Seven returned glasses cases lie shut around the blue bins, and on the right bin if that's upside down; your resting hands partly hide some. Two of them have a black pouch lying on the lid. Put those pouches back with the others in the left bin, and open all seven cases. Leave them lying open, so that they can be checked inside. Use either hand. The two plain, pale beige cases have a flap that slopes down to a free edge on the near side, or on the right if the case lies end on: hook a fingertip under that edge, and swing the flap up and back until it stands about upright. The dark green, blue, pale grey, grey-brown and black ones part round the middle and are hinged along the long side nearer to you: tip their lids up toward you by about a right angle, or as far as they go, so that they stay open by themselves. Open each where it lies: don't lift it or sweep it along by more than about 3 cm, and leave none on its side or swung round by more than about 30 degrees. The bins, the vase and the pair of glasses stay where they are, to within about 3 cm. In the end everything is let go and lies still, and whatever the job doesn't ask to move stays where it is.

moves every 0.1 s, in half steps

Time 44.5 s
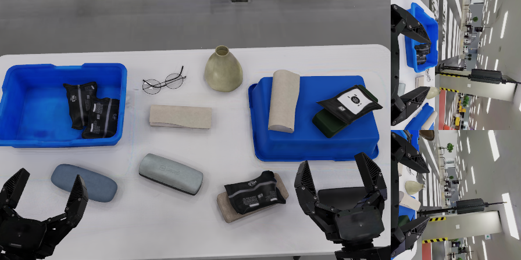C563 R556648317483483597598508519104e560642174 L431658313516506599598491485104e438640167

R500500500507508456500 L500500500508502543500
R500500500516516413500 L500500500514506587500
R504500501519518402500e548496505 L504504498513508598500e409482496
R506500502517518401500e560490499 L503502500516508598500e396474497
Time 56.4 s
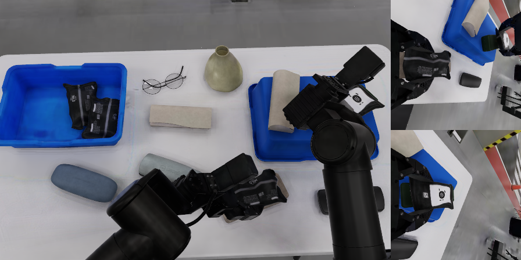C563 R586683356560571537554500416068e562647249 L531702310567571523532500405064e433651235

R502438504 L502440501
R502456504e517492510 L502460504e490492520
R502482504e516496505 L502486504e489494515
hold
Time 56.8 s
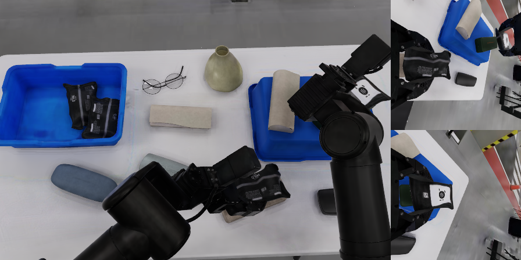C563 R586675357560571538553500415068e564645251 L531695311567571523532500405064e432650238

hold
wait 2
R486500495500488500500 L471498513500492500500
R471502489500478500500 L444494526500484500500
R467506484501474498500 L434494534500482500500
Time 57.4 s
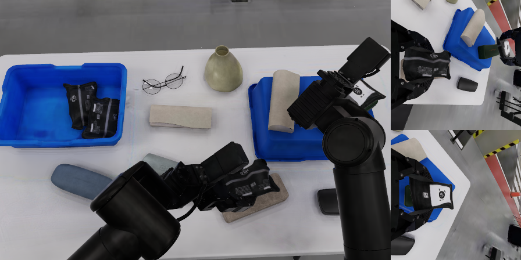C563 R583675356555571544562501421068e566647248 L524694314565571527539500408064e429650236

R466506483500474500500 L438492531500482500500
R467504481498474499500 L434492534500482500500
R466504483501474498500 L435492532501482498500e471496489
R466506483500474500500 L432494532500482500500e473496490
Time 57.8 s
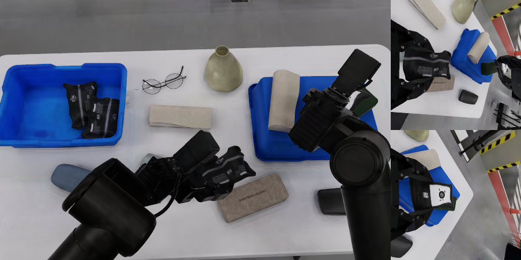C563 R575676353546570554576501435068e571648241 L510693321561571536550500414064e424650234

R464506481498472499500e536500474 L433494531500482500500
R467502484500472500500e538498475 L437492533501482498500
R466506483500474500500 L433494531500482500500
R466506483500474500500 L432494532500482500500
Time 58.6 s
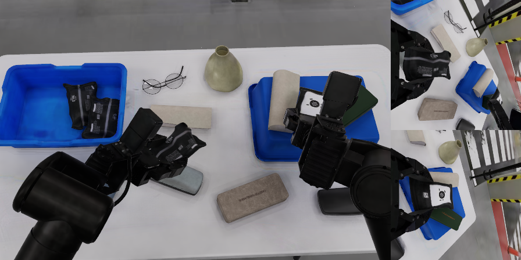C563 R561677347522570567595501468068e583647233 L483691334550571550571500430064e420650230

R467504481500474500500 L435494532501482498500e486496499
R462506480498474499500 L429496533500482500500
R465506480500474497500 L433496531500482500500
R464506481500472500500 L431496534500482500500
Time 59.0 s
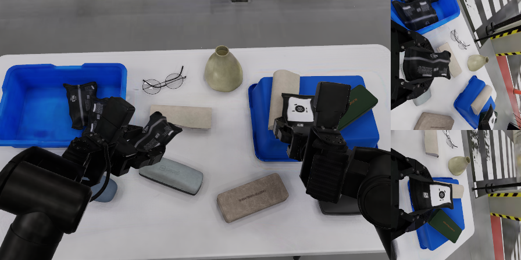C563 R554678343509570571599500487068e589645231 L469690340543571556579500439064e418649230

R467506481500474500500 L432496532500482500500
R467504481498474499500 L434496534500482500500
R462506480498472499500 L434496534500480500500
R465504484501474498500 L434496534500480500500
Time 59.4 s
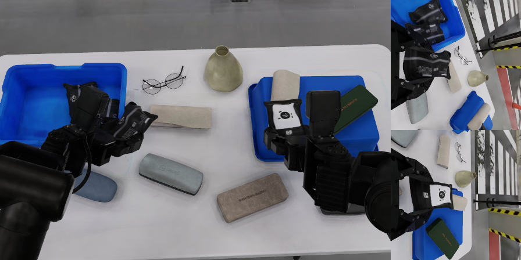C563 R547679340497571571600500504068e594642230 L457689346536571561586500449064e418649231

R466502483501474498500 L435494532501482498500
R464504481500474500500 L432494532501482498500
R466504483500474500500 L432496532500482500500
R466502483500474500500 L434494534500482500500
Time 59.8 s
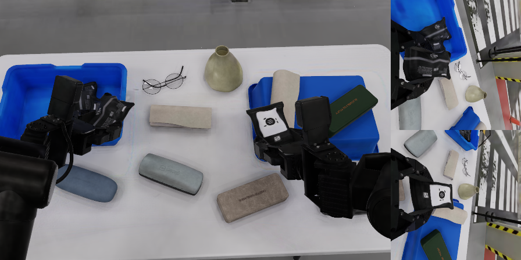C563 R539680337482570569597501525068e600638230 L442688353527571565592500462065e418648234

R466502483500474497500 L434496534500482500500
R466502483500472497500 L432496532500480500500
R465502484500472500500 L432496532500480500500
R467502484500474500500 L434498534501482498500e489488522
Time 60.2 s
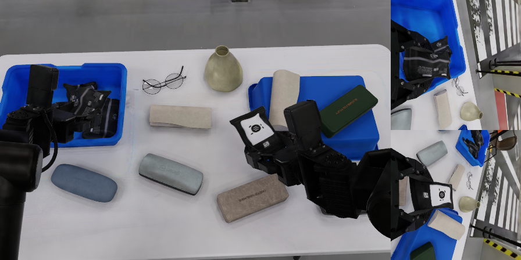C563 R533681334471571564591500542068e604634232 L430688359519571568596500473065e418647238

R463502483500474500500 L432498532501482498500e488486523
R465500484500474500500 L429498533500482500500
R465500484500474500500 L434496534500482500500
R465502484503474500500 L434498534500482500500
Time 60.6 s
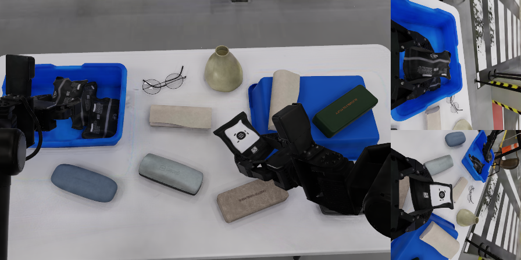C563 R525681330457571557580500560068e607630236 L415688366509571570599500487065e417644243

R466502483503474500500 L434498534500482500500
R465504480500474500500 L434506534500480500500
R463502483500474500500 L435510532501480498500
R466504485500474500500 L440514528501482498500e493482527
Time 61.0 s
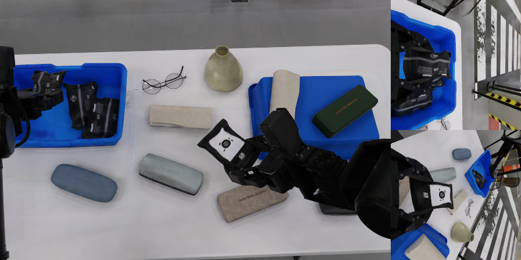C563 R517682326447570548567500574068e608627239 L401689373499571571600500501065e418641249

R466504485500474500500 L464538516500490500500e493490513
R466504483498472499500 L489562505
R467502484498474499500 L502570497
R468502487501476498500 L504570495
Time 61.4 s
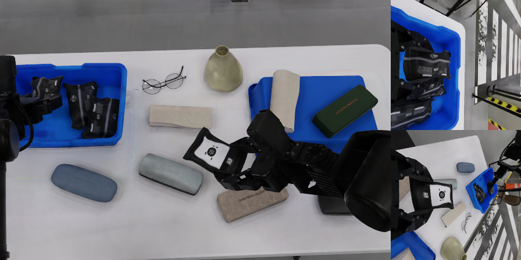C563 R510683323439571536551500586068e607625244 L398700375497571571600500503065e418640251

R464504481500472500500 L500572497
R466504483500474500500 L504568495
R462504485500472500500 L502546497
R450504476500464500500 L503528500
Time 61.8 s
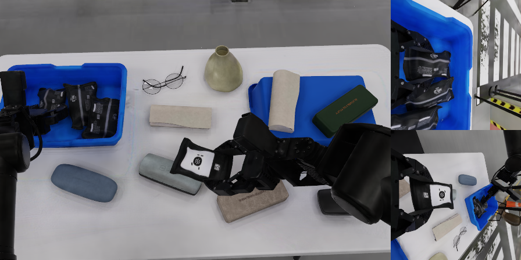C563 R503683319433571522531500595068e605624249 L398711374497571570600500504065e419640252

R452504478500466500500 L502514501e490496500
R460504481500472500500 L504506501e488496499
R468504487500476500500
R480502493500486500500
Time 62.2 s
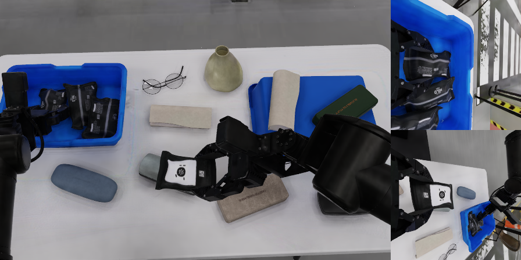C563 R496684315430571509513500599068e602623255 L398712374498571570600500503065e418640252

R485502494500490500500e488508506
R483502490500488500500e485508507
R480500490499488502500
R486502492499490502500
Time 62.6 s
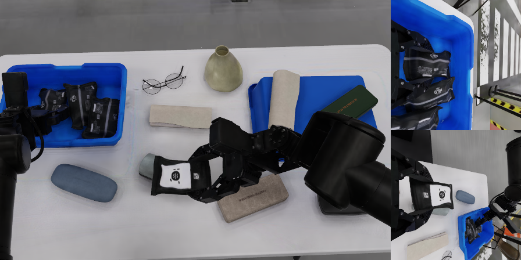C563 R492685313429571503504500600068e599624257 L398712374498571571600500503065e418640252

R486500495500490500500
R486502492500490500500
R482498494502490501500
R491500496500494500500 Le490498497
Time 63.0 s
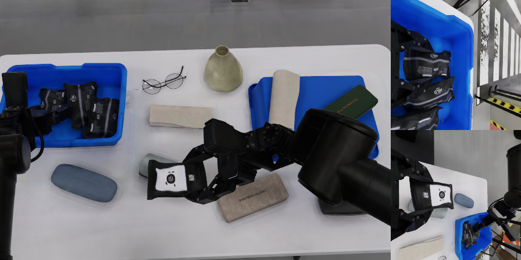C563 R490685312429571499498499600068e598624258 L398712374498571571600500503065e418640252

R494498498 Le490498497
hold
hold
hold
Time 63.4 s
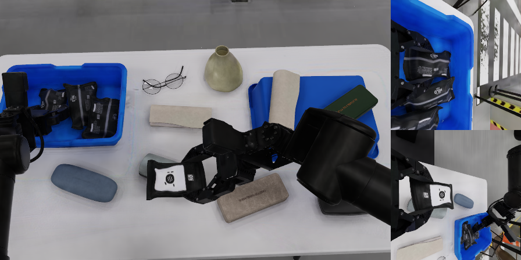C563 R490685312429571499497499600068e597624259 L398712375498571571600500503065e417639252

hold
hold
hold
hold
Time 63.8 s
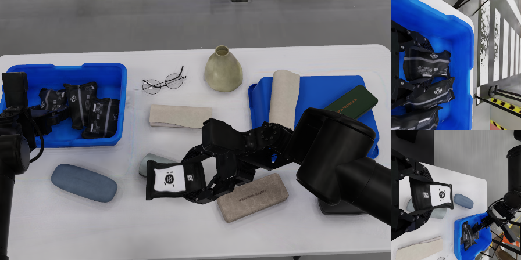C563 R490685312429571498497499600068e597624259 L398712374498571571600500503065e416639252

hold
L498500499500500500517
L498500499500500500517
L497474500500500500513
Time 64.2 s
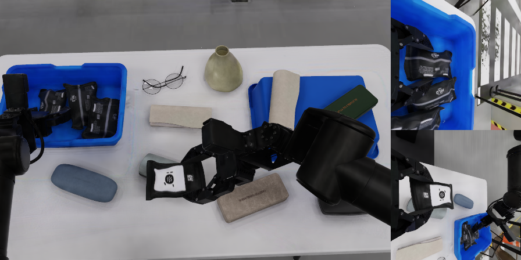C563 R490685312429571498497499600068e597624259 L398713373498572569600500503078e416639251

L499444504503500500505
L497422510
L498424506
L497422508
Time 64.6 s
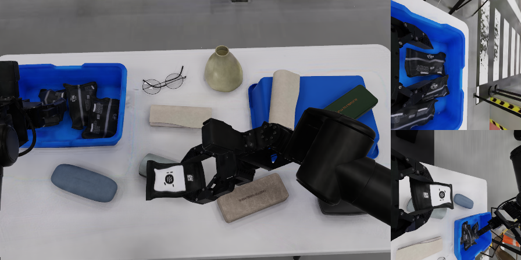C563 R490685312429571498497499600068e597624259 L398700373498572570600500503081e413640249

L497422508
L523442489504514501500
L544460473504528501500
L539486467499524502500
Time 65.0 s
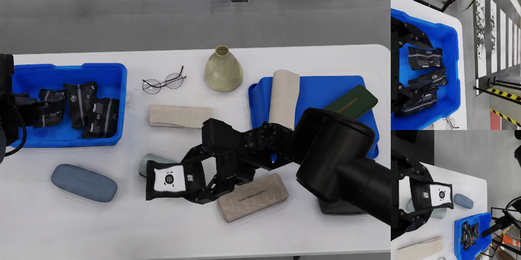C563 R490685312429571498497499600068e597624259 L403692369506571570600500492081e409640245

L541482468502524501500
L553476464503530500500
L539482469502524501500
L541480470502524501500
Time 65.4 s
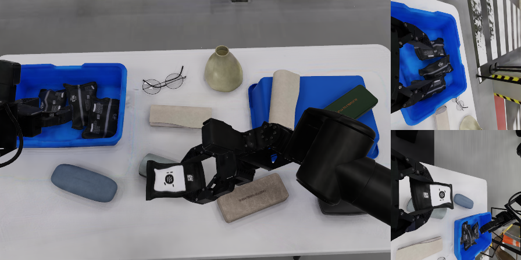C563 R490685312429571498497499600068e597624259 L412689362519571568597499474081e403639239

L551478463502530501500
L541480470502524501500
L544482470503524500505
L554478463503530500505
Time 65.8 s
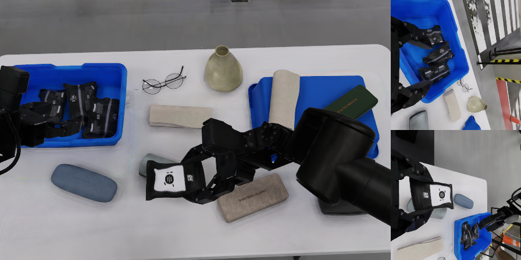C563 R490685312429571498497499600068e597624259 L422686354532571563590499456083e397637234

L542482469502524501500
L542480469502526501500
L553478461503532500500
L541480470503524500500
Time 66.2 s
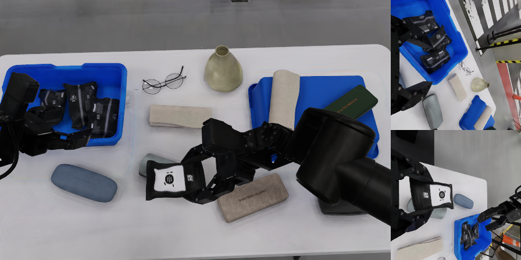C563 R490685312429571498497499600068e597624259 L431683347543571556580499439085e392633231

L545484468502524501505
L555478461502530501505
L543482467503524500500
L542482469503526500505
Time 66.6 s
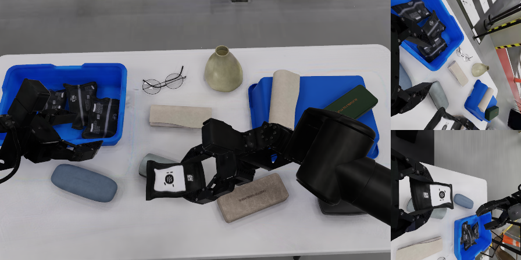C563 R490685312429571498497499600068e597624259 L440680340552571547567499426090e388630229

L552480459500532500500
L543480472502524501500
L543480472503524500500
L553478461503530500500
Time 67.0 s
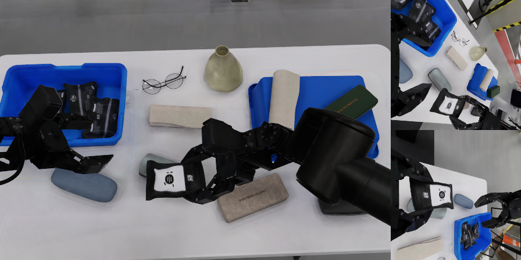C563 R490685312429571498497499600068e597624259 L449678332561571536552499414093e386627230

L542480469504524501500
L545480468503526500500
L551478460502532501500
L541480470503524500500
